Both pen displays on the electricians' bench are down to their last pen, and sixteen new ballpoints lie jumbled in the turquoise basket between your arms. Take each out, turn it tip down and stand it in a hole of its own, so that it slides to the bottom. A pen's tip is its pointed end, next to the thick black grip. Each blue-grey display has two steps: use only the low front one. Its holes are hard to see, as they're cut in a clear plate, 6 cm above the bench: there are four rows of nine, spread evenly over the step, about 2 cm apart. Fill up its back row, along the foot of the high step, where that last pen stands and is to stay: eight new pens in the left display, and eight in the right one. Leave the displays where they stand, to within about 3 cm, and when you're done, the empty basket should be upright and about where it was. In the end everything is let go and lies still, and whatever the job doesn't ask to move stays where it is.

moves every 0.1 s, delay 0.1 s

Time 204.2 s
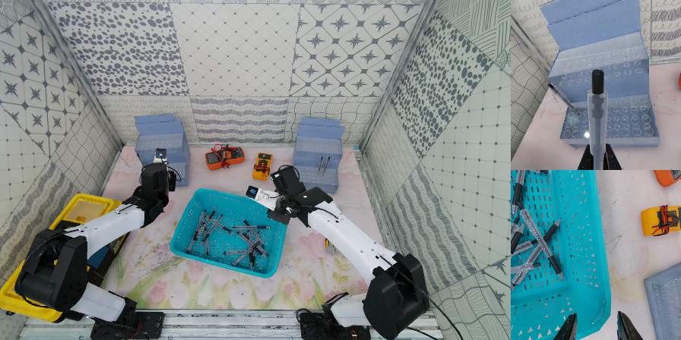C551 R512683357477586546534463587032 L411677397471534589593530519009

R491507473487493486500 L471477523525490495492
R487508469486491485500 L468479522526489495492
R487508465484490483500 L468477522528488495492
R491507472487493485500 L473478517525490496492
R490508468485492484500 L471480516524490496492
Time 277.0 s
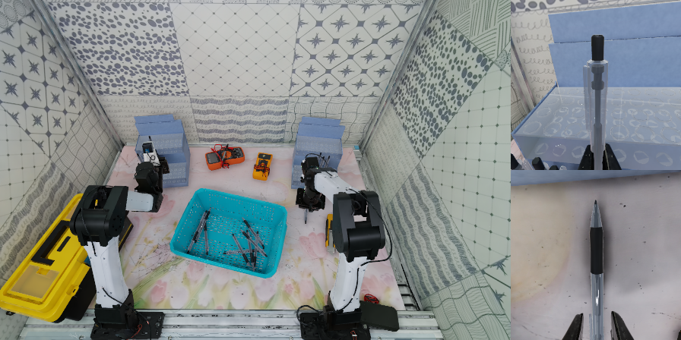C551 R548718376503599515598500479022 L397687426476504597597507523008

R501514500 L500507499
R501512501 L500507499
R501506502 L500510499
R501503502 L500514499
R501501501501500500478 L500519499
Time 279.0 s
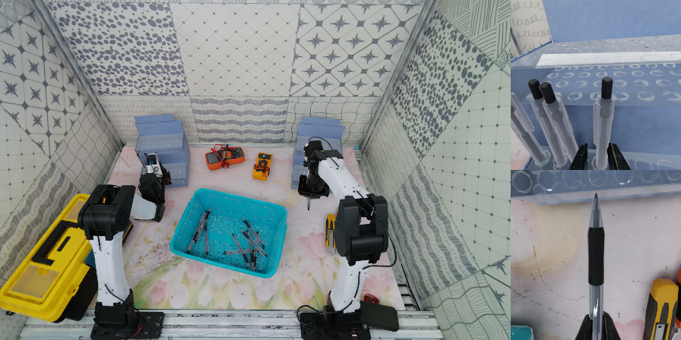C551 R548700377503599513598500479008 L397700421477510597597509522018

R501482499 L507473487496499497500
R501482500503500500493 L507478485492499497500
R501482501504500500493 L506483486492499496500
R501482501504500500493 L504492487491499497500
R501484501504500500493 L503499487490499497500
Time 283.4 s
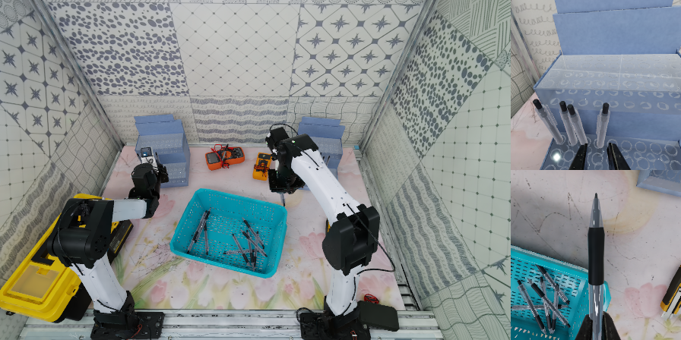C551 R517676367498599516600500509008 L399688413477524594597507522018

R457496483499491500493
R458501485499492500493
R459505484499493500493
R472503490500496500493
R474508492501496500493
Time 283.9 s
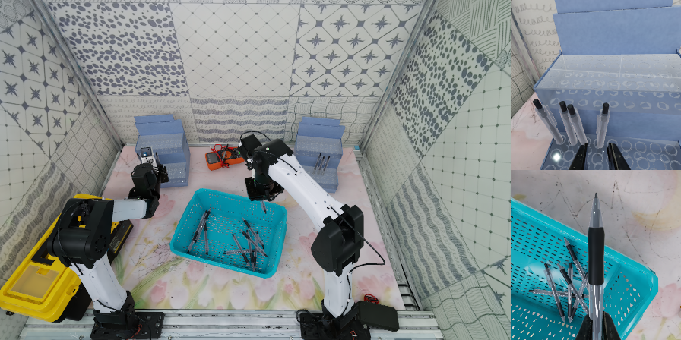C551 R500677360496599514597500523008 L399688413477524594597507522018

R472513494502496501493
R466521492501495500493
R470521493501495500493
R471525494501495501493
R473527496501496501493
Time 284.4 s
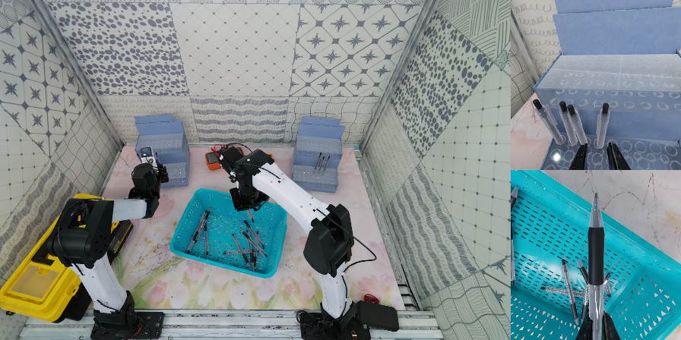C551 R490684356496599514595500531008 L399688414477523594597507522018

R469531495502495501493
R473526497502496501493
R472528495502495502493
R472529497502496502493
R471534496502495502493
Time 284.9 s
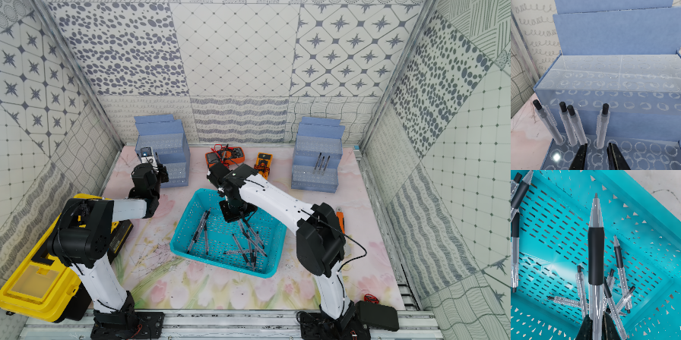C551 R482695353496599513593499537008 L399688414477523594597507522018

R474529496501496502493
R475531496501494502493
R475531497502493502493
R473537496501492502493
R477533495501492502493
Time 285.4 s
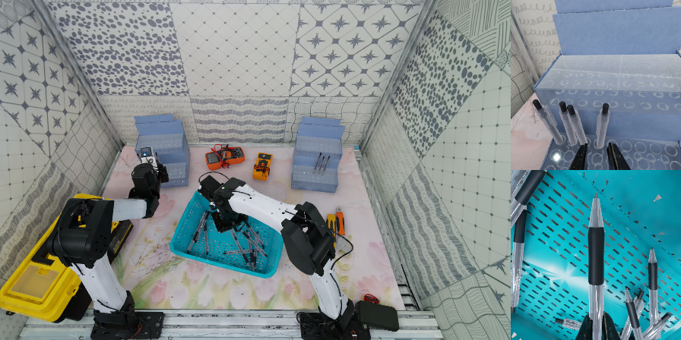C551 R474708351495599513590499544008 L399688414477524594597507522018

R482526497501493502493
R487519500501495503493
R490517501501497503493
R492517500501498502493
R493516499
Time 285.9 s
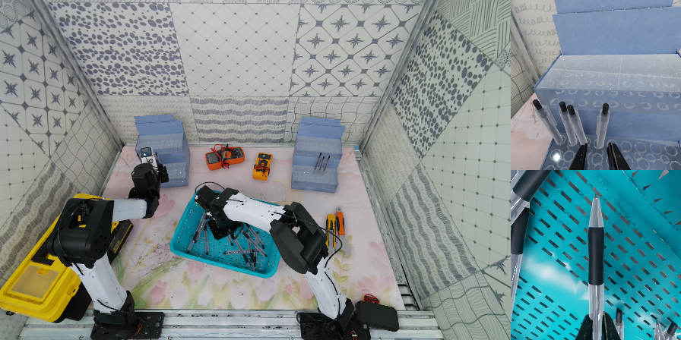C551 R471717351493599514588499547008 L399688414477524594597507522018

R493511499
R493507499
R494504498500498501514
R495504497499498501512
R496504497499498500510
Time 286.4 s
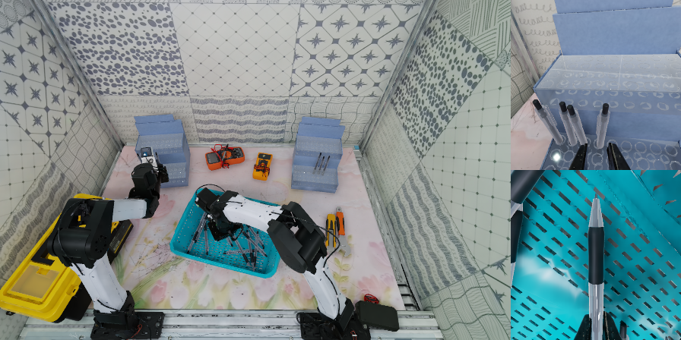C551 R471718351493599515588500548019 L399688414477524594597507522018

R497504497
R498503497
R498500498
R498499500
hold
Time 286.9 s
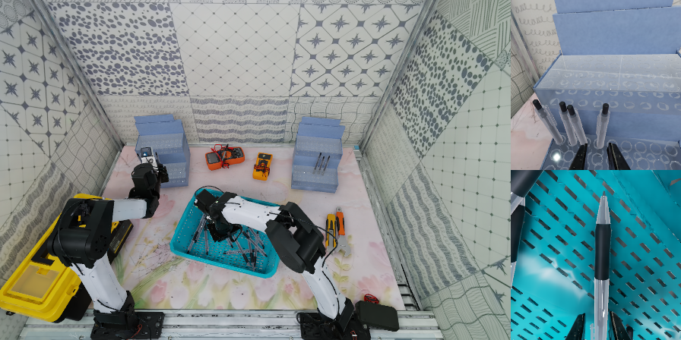C551 R470720350493599513587499549019 L399688414477524594597507522018

R499493500
R499487501
R499464501500500501514
R499442501501500501514
R503431498499500501507
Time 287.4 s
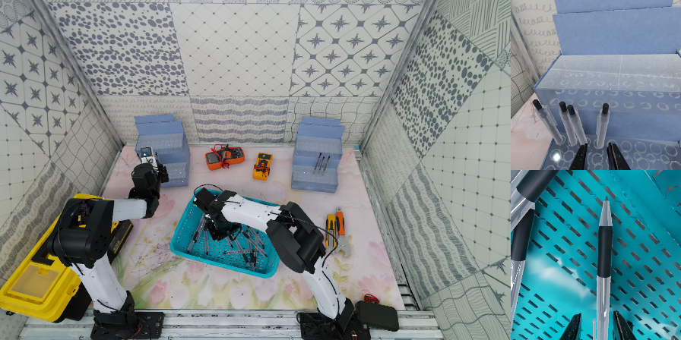C551 R469714351492599513587500549032 L399688414477524594597507522018

R510429492497500500500
R524443481490501498500
R534459473484502497500
R532475475485501496500
R531483477485502497500
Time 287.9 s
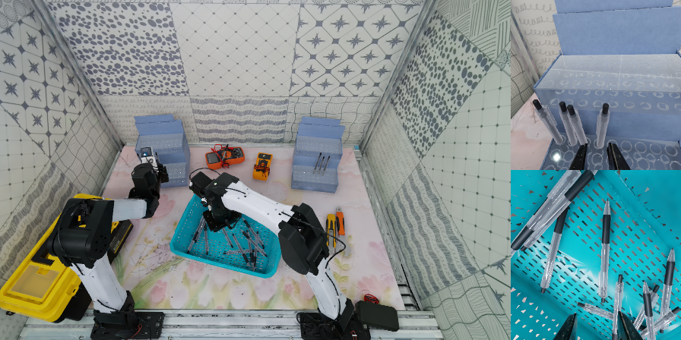C551 R472699347493600503587504549032 L399688414477524594597507522018

R526485480486502498500
R523485480487502499500
R522485482488501500500
R520485484490501500500
R518486485492501500500
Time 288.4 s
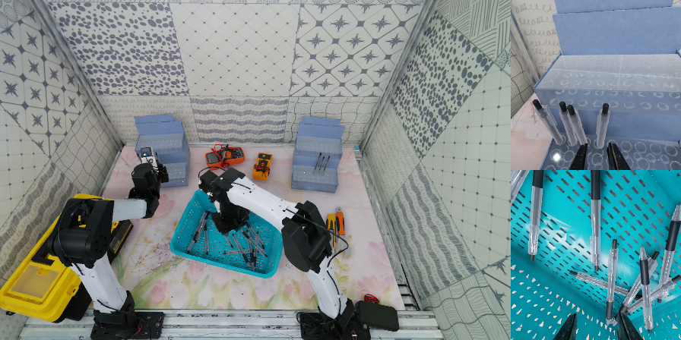C551 R478698342496599488588509546032 L399688414477524594597507522018

R517486486493501500500
R516487487494501500500
R516487488494501500500
R516487489495501500500
R514487491496501500500
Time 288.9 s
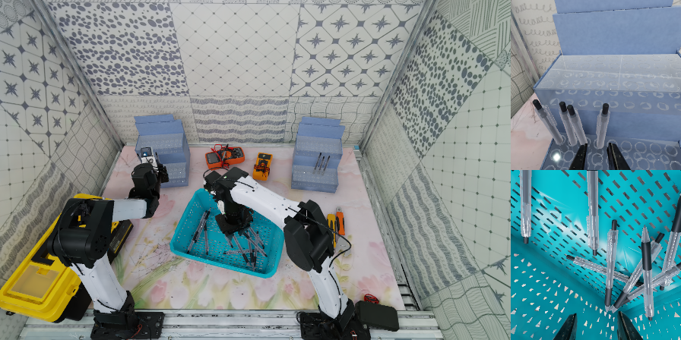C551 R481698338496598481588512545032 L399688414477524594597507522018

R512486492
R510486494
R509486495
R509486495
R509487495
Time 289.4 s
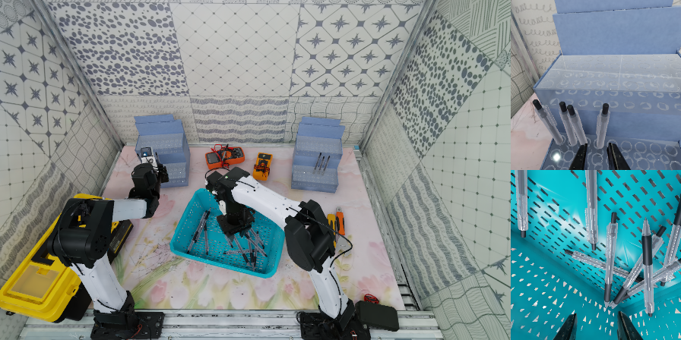C551 R482698337496598479588513545032 L399688414477523594597507522018

R508488496
R505493497
R503499498
R501502499
hold
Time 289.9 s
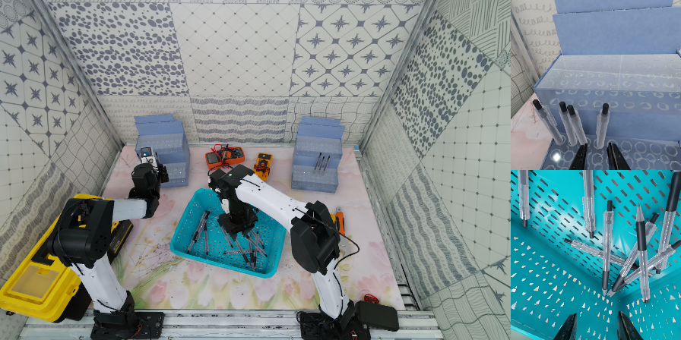C551 R484695336496598479589513544032 L399688414477523594597507522018

hold
hold
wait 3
R500504501499501500489
R500506502498501500489
R500521503498501499494
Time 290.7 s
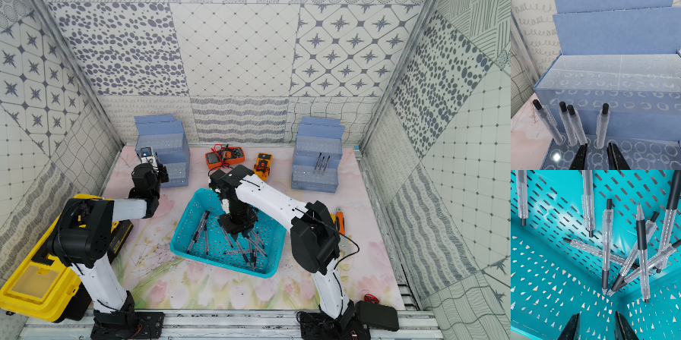C551 R485695336496597478589514544022 L399688414477523594597507522018

R500535503497501499500
R498541503497501499500
R495543505
R492543507
R493538506
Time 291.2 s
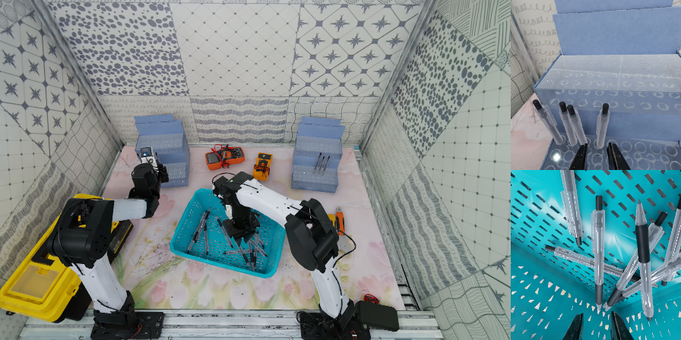C551 R486706335498597474590513542022 L399688414477523594597507522018

R493533507
R493523507
R493516506
R495512504
R496511503
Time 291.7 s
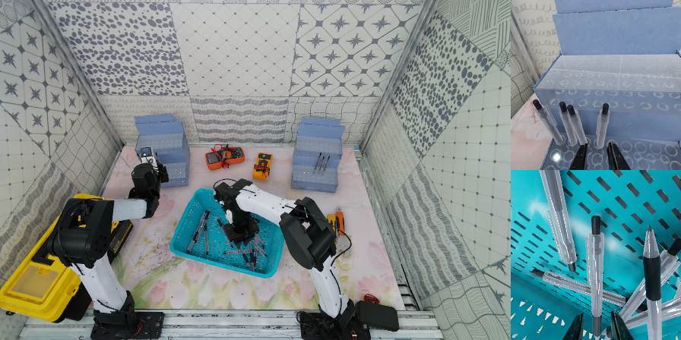C551 R485712336496597476589514542022 L399688414477523594597507522018

R497511502
R498510502
R498515501
R497517500
R497515500
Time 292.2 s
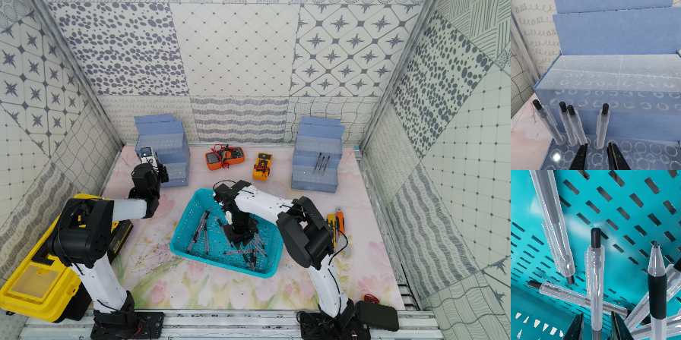C551 R485716337496597475590514542022 L399688414477523594597507522018

R497512500
R497507500
R498504499
R498502499500500499478
R499501499500500499478
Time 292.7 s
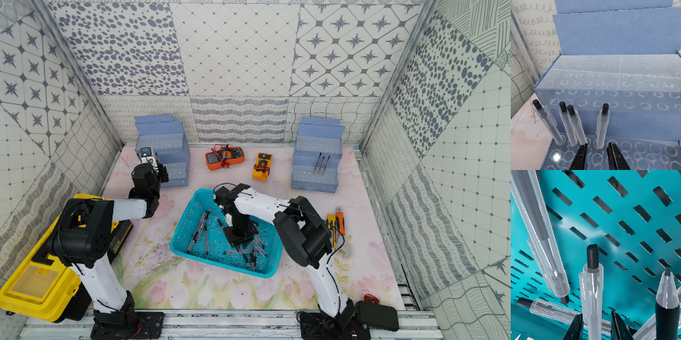C551 R485719337496597475590514542008 L399688414477523594597507522018

R499501499500501499492
R499501499500501499492
R499501500500501499492
R500499500
R500498500
R500487500
R500476500
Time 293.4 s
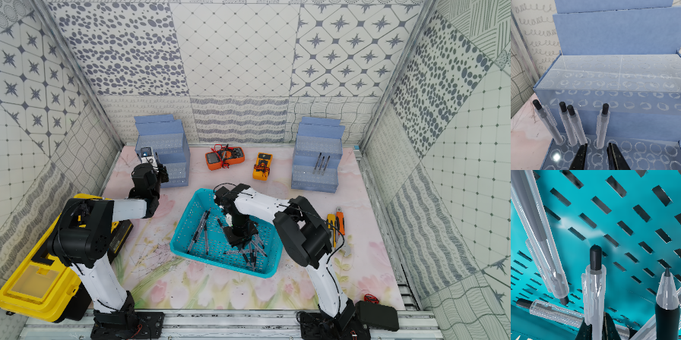C551 R485719337496597475590514542008 L399688414477523594597507522018

R500459500
R501446499
R503440496
R506439494
R508451491
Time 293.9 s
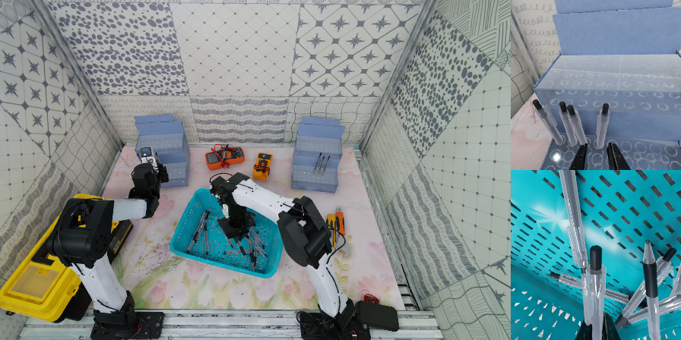C551 R482705340496597476590514541008 L399688414477523594597507522018

R509463491
R509475491
R506480493
R504482495
R502482497
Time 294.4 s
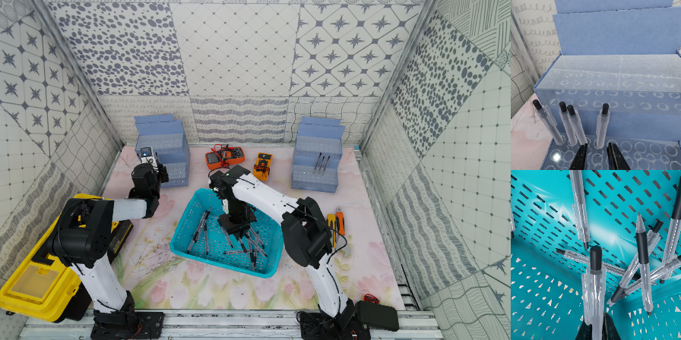C551 R484700338498596473590513541008 L399688414477523594597507522018

R501482498502500502492
R501482498502500502492
R501484498502499502492
R501489498
R501495499
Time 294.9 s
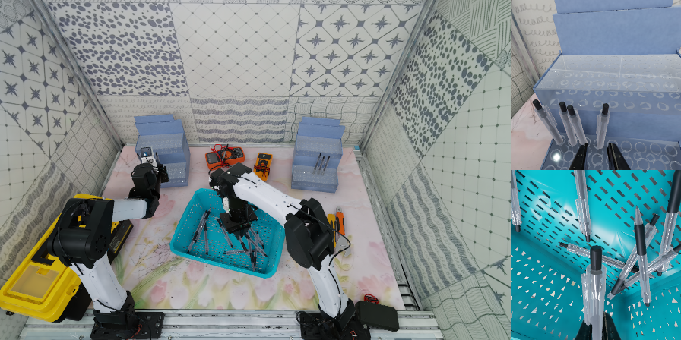C551 R484696337497597475590514541008 L399688414477523594597507522018

hold
R500502500
R499503501
R499503501
R499503501
R499502501
R499502501
R499502501
R500503501
R500503500
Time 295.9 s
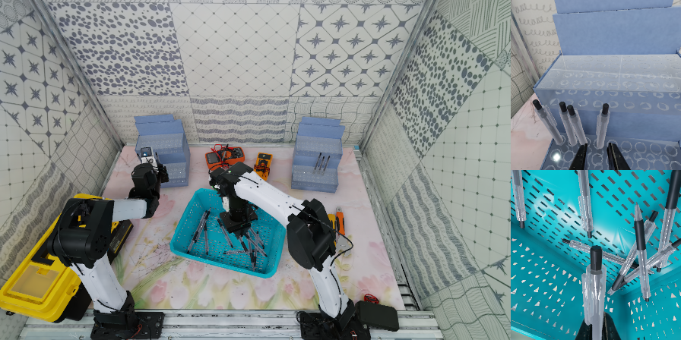C551 R484695337496597475590514542008 L399688414477523594597507522018

R500503500
R500503500
R500503500
R500503500
R500503500
R500503500
R501497502503501500492 L501500499499503502500
R502491503506502501492 L501499499498505504500
R505477506512504502492 L504497497496510508500
R508462509517505503492 L505496496495514511500
R509455510518506504492 L505495494495514511500
R512451514519506504492 L508492492495515511515
R515453518520507504492 L512491489495515511515
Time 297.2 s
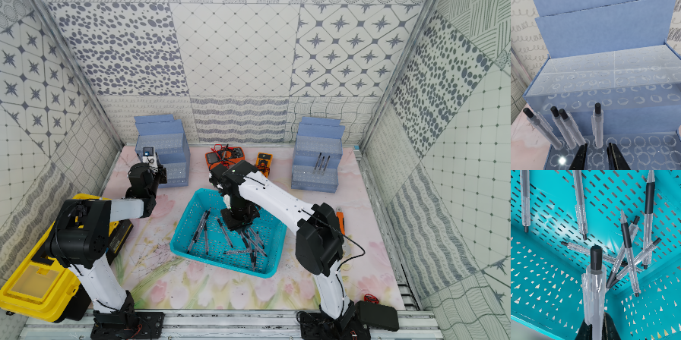C551 R486687340495599490590509542008 L401687414486525596598517510025

R517453520520507503492 L513493488494516512508
R521452524521508504492 L514496485493517513500
R524453528523508504492 L515500483492518514500
R526459528521508504492 L515502482492516513500
R529466533523508505492 L519503480491517514500
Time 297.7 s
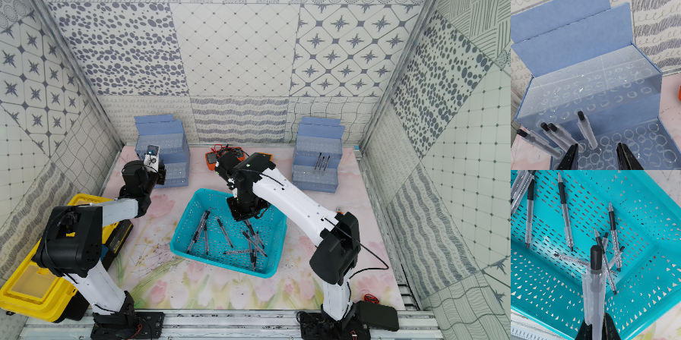C551 R492673346493599512592502538008 L405684412500529596595531491032

R531473536525508505492 L522504477491519515500
R525480531521506504492 L519504479492516512500
R524482535524506504492 L522506477492517513500
R524484540526505505492 L525507475491519514500
R521486534523505505492 L522507477492516511500
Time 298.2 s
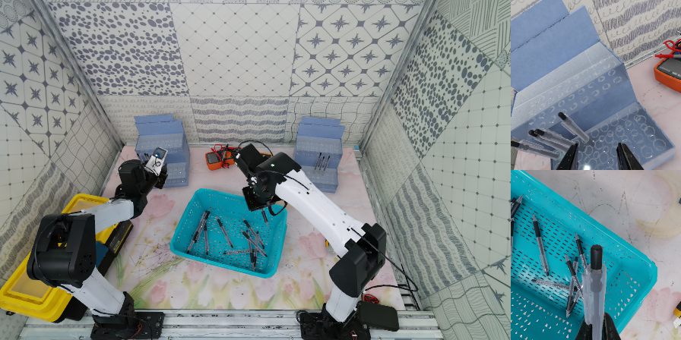C551 R503671355493594532595496532008 L411683407512536593586544472032

R523481539526506506492 L526506475492518512500
R522479542529506507492 L528506473491519513500
R519481535525505506492 L524506476492516511500
R522478539527505506492 L525504475492518512500
R522476543530505507492 L526503474493519513500
